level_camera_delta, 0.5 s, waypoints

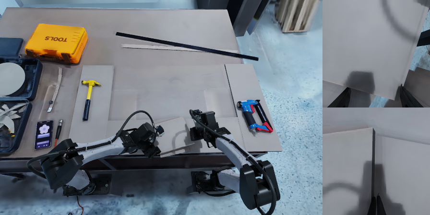R 175 929 341, -34 87 37, 93 24 29, 0. L -21 929 260, 51 85 10, 58 -25 -78, 68. Camera 985, 1 89 47, 100 -1 0

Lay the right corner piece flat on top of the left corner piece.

R503515498494501503500 L495507508503498499499
